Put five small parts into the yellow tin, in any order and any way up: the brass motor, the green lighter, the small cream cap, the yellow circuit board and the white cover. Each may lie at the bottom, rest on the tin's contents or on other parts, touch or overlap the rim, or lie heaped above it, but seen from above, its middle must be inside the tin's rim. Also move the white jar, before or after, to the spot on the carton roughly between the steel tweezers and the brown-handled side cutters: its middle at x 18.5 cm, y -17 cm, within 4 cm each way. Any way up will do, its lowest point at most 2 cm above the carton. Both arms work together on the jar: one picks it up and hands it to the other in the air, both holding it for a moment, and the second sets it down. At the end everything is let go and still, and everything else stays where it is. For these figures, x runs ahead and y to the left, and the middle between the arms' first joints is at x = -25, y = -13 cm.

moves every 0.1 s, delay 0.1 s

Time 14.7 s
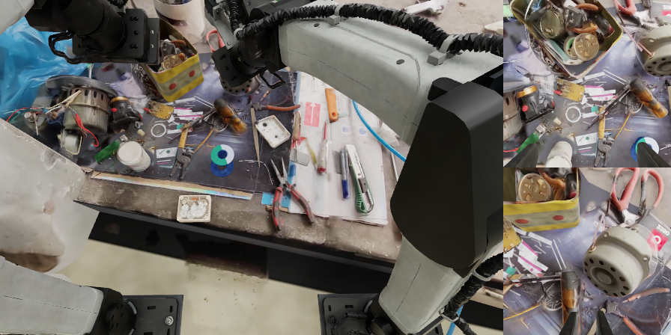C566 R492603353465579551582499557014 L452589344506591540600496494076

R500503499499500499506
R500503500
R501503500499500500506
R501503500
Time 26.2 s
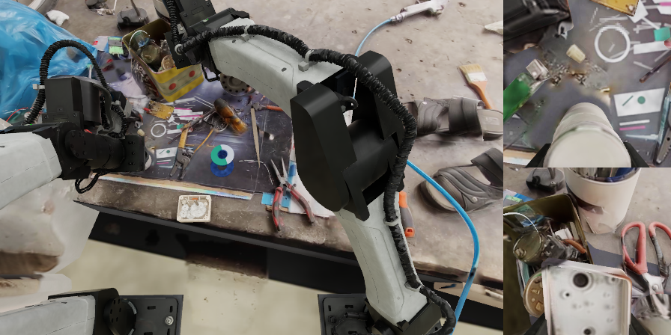C566 R466608376466562571592505539053 L437631316502593536600498499052

R466489515511500511500
R476490509510499510500
R485489505508499508500
R489492502506499506500
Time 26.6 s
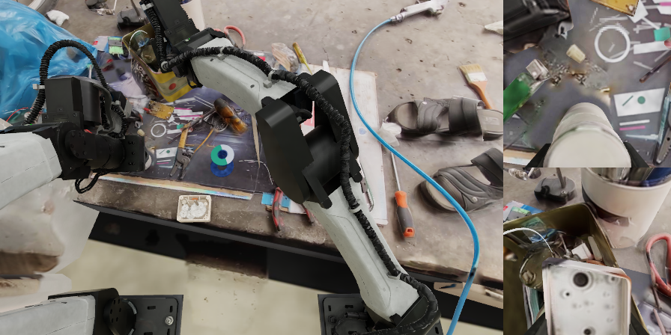C566 R457614380464556575592507539053 L437631316502593536600498499052

R491494500504499504500
R492494498502499503500
R493494498502498503500
R493494498501498503500
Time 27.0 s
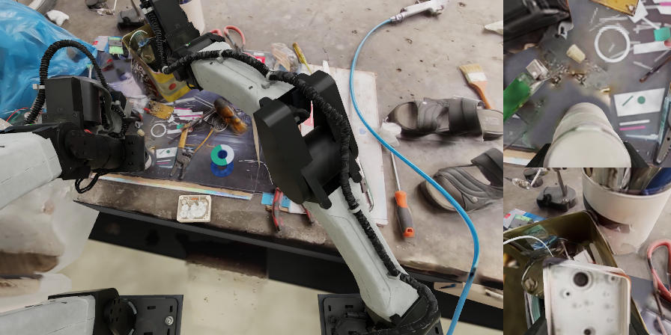C566 R457614381464553576592508538053 L437631316502593536600498499052

R493494498501498503500
R493494498501498503500
R493495498501498503500
R493495498501498503500
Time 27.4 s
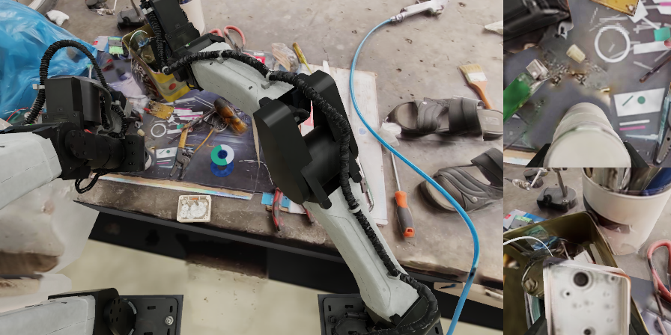C566 R457614381464553577592508538053 L437631316502593536600498499052

R494495498
R495495498
R496495498
R496495498
